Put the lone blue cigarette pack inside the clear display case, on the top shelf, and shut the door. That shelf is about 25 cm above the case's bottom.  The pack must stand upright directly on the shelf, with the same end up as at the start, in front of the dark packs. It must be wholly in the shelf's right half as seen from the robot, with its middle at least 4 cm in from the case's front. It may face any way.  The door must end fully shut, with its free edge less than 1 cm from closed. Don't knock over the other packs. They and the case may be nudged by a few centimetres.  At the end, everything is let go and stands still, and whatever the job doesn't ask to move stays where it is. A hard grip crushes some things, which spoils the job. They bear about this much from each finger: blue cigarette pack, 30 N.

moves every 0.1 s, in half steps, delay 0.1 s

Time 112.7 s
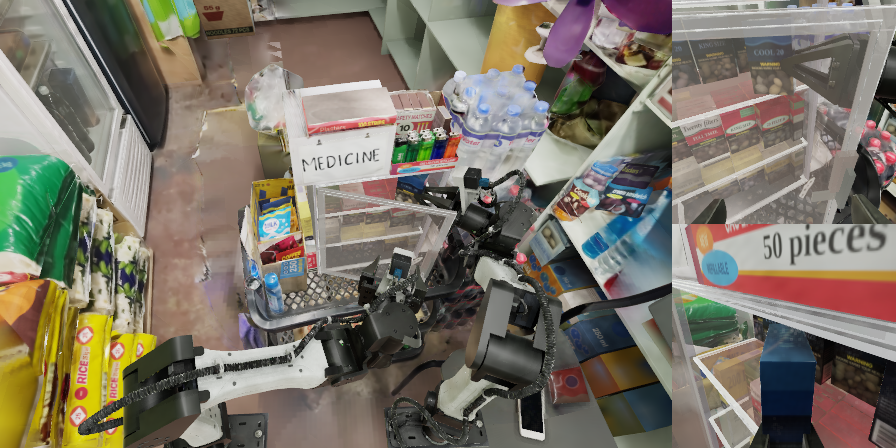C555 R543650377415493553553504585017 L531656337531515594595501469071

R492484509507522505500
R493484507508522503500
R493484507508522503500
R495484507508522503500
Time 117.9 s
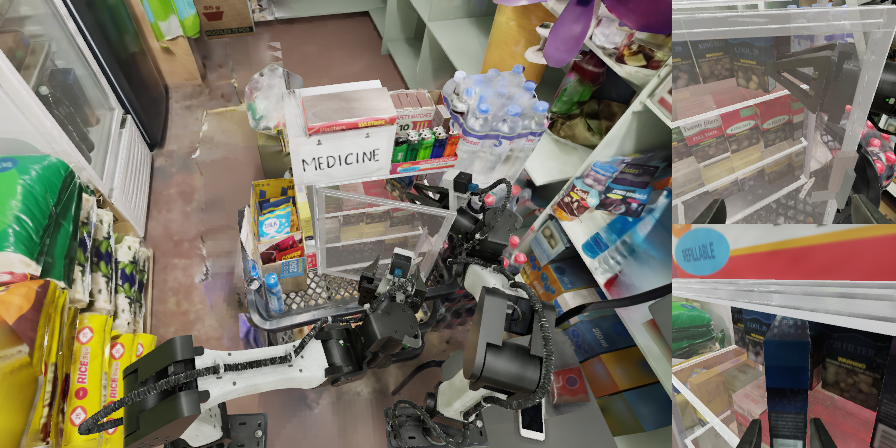C555 R541651379423490563563503578028 L531656337531515594595501469071

R504498499502498500495 L500500500500500500495
R511498496500494498495 L500500500500500500495
R521498493500492498494 L500500500500500500494
R528500490498490498494 L500500500500500500494
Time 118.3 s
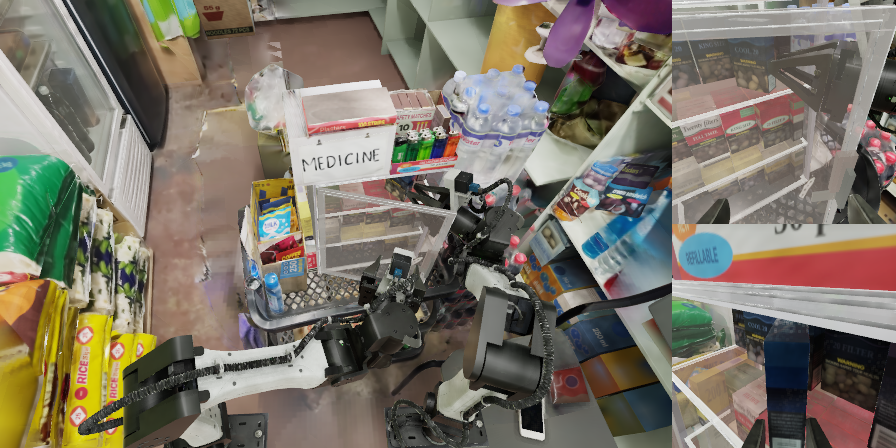C555 R542650378422490562562501578022 L531656337531515594595501469065

R530506489494490497494 L500500500500500500494
R529504484494490497494 L500500500500500500494
R527504482494494497494 L500500500500500500494
R526508480492496499495 L500500500500500500494
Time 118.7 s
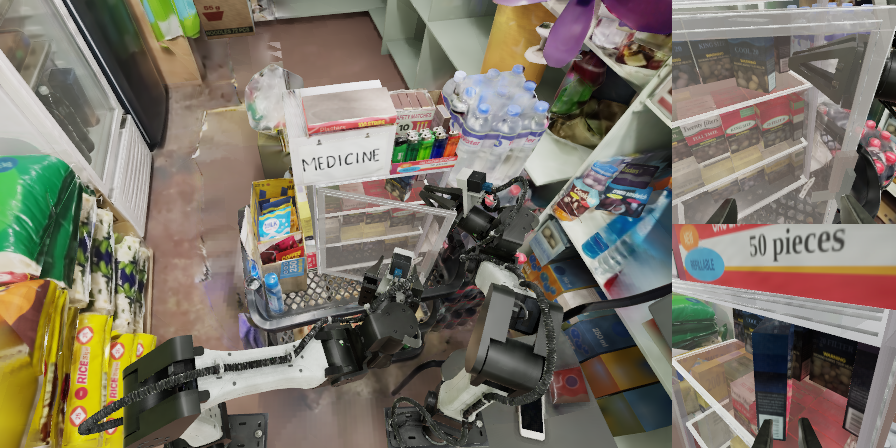C555 R548650377421492560561500580013 L531656337531515594595501469056

R526508476492500501495 L500500500500500500494
R527504470494502501500 L500500500500500500494
R533502461496508501500 L502502512502500500494
R537502449496512501500 L504504525502498500494
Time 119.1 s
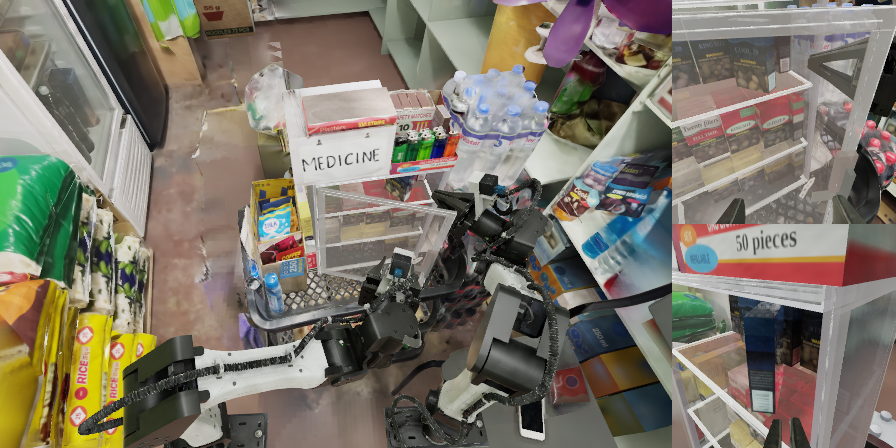C555 R554651375422494563563501578005 L531656337531515594595501468047

R545500436498520502500 L509506546502498500494
R552498431498526502500 L512510567502498498494
R556496430496532501500 L512512575502498498494
R557496432492536501500 L513508569505500497494
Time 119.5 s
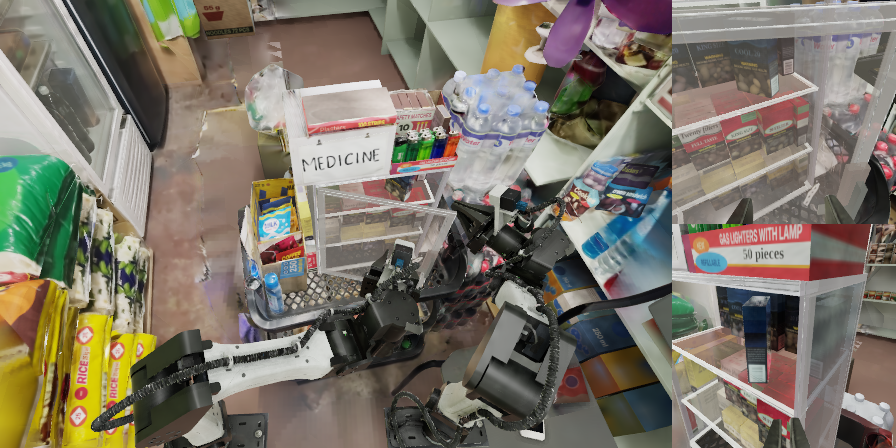C555 R565649366432494573573500568005 L532658345529516595596503471039

R541502448491528503500 L514502549505502497494
R542508450489530504500 L515498545505502495494
R550516451487534506500 L512496549505500495494
R547518457487532508500 L511498546505500495494
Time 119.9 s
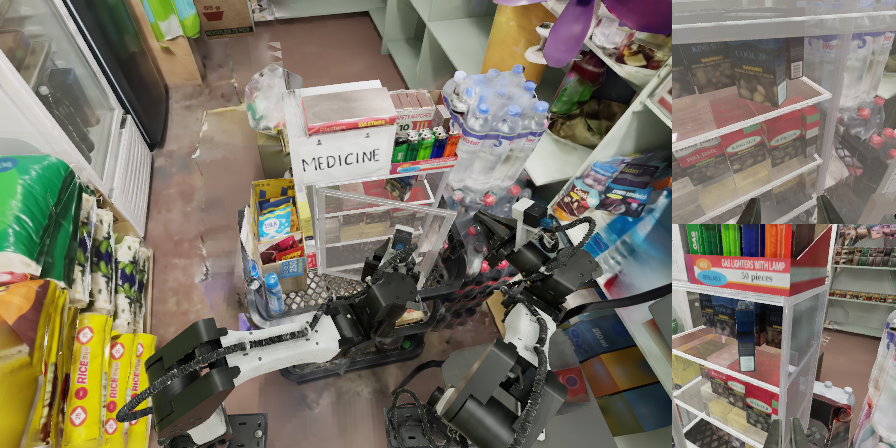C555 R573646357445496583583498555005 L533658352528515595596502471030

R548510453489534506500 L507502548505500497494
R548512455489534506500 L507502546505500497494
R547514457489532508500 L507500542505500497494
R528518474491522507500 L507498548505498497494
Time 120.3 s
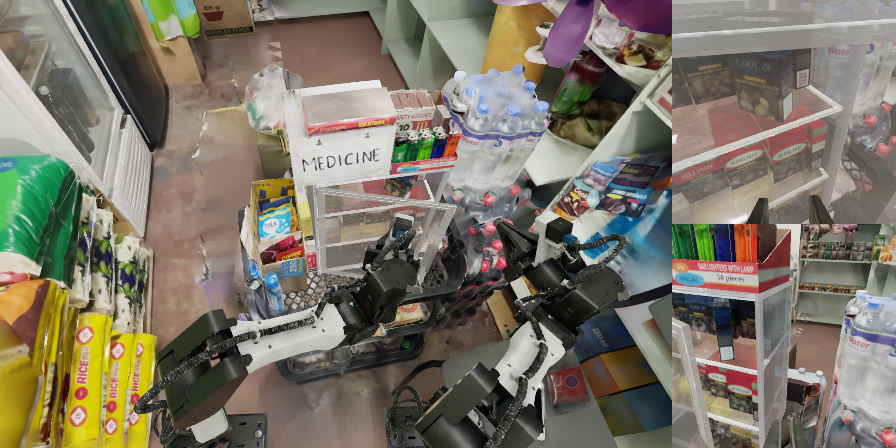C555 R581643349459498591591498541005 L533659359527514595596502472021

R512520490491512509500 L505500547505498497494
R502520498493506507500 L505500543505500497494
R502514498495506505500 L502502539505500497494
R502508498498506502500 L504502535504500499495
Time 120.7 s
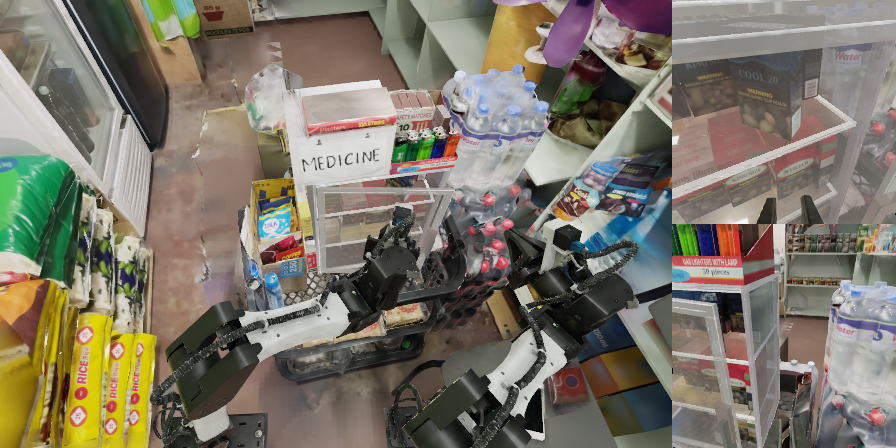C555 R583645348462500592592502538005 L533659364526514596596502473012

R502506498 L505500531505500497495
R500504498 L505502531
R498504498 L502504525
R498506498 L502502525
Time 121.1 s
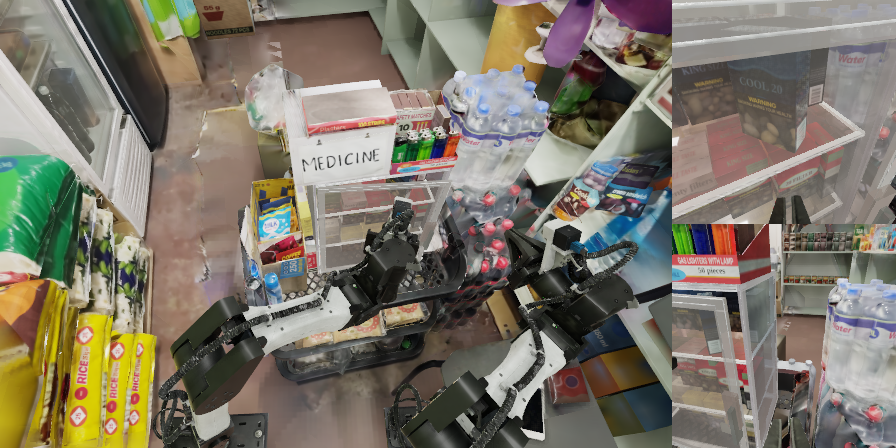C555 R583645348464500593593501536005 L534659367526514596596502474004

R500508500 L502502527
R500508500 L501500529
R500506500 L500504524
R500504500 L501506518
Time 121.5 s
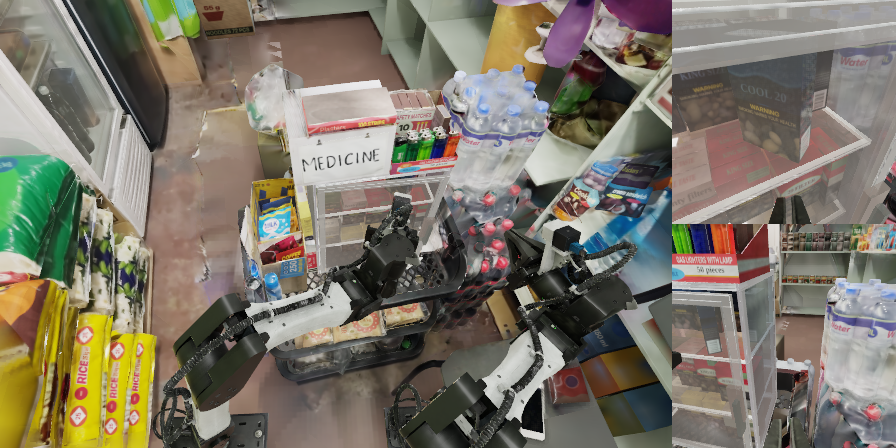C555 R583645348464500593593502536005 L534658370526513596596502474004

L502506512
L504504511
L502504511
L502504511
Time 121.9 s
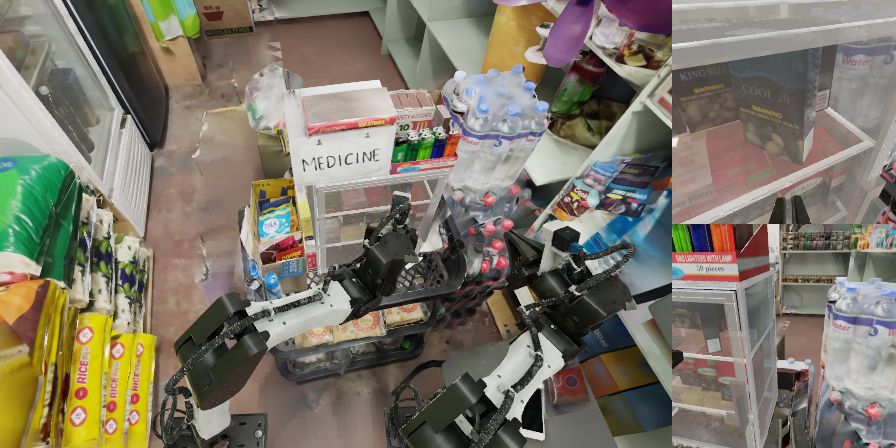C555 R583646348464501593593502536005 L534658370526513596596502473004

L502504511
L501502508
L499498504
L498496502
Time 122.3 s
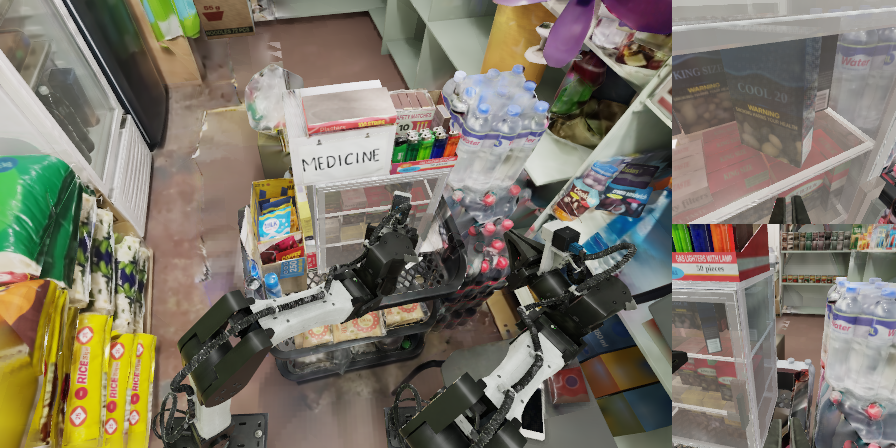C555 R583646348464501593593502536005 L534659371527512596596501473004

L498498502
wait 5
L492496487
L487494469500502500500
L479490444498504502500
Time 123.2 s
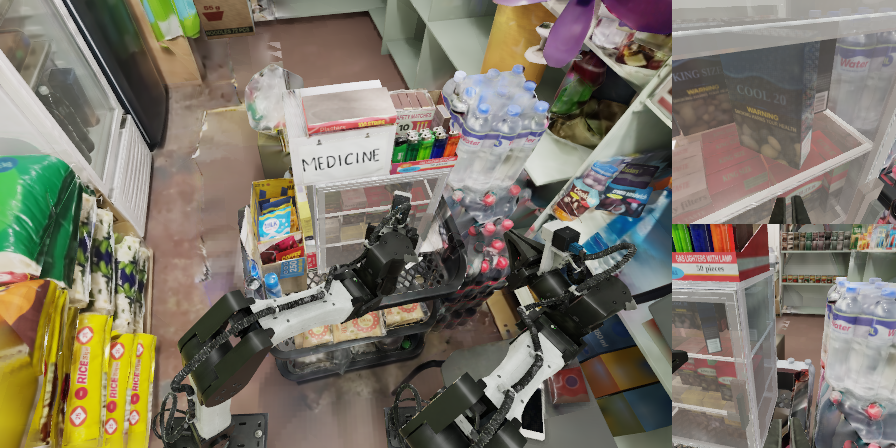C555 R583646348464501593593502536005 L534659371527512596596501473004

L469484416498508502500
L468474420498506500500
L471468414498506500500
L470480420496504501500
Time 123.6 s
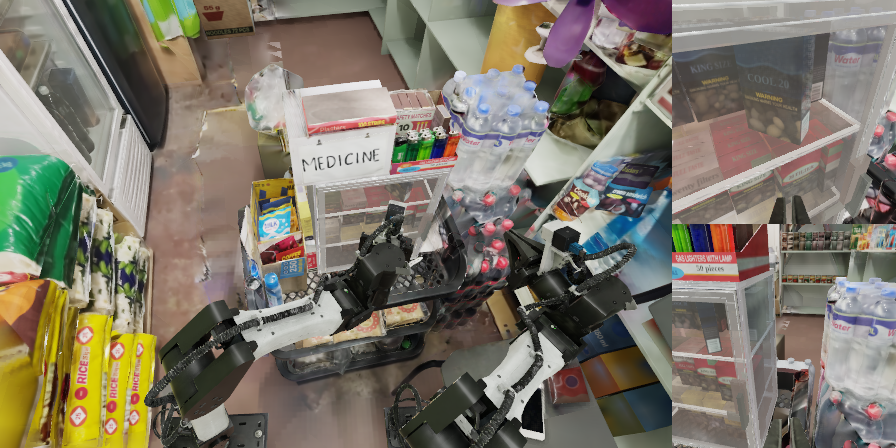C555 R583646348464501593593502536005 L531655363530510595595500469004

L464502421493504507500
L471510441493502507500
L472510449491502507500
L473512453491500507500
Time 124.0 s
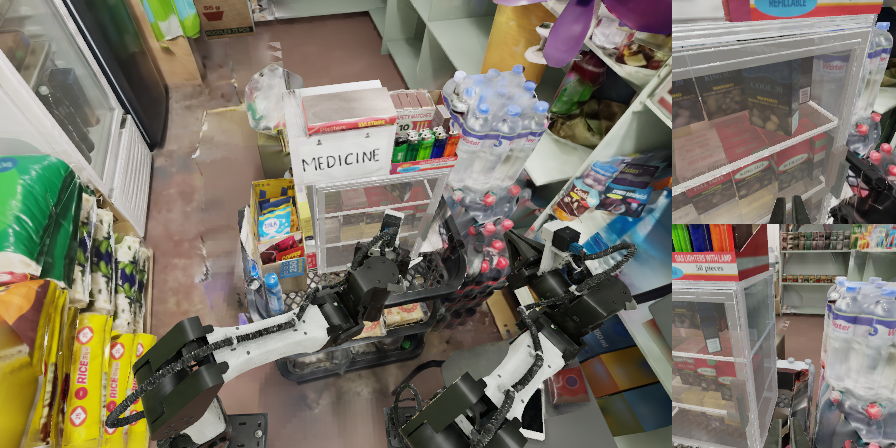C555 R583646348464501593593502536005 L529653355533510594594500467004

L472514449491500507500
L474512449493500505500
L475512455493500505500
L474514459493500505500
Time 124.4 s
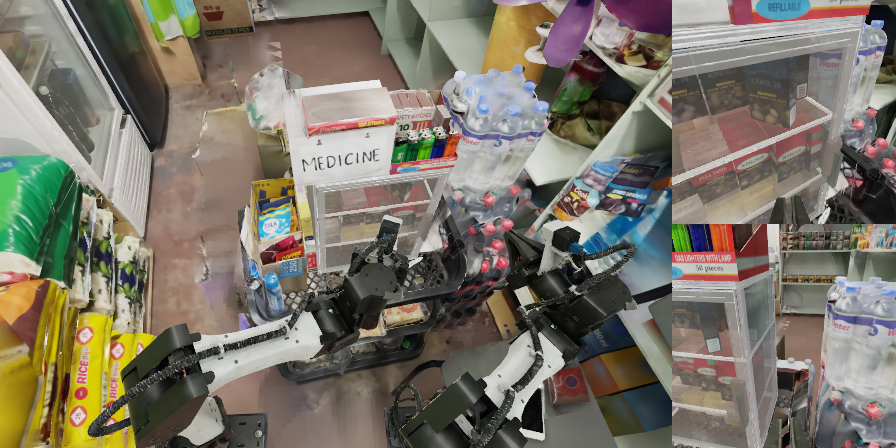C555 R583646348464501593593502536005 L528652351534511593594501466004

L476514462493500505500
L476514460493500505500
L478514462493500505500
L477516468493500505500
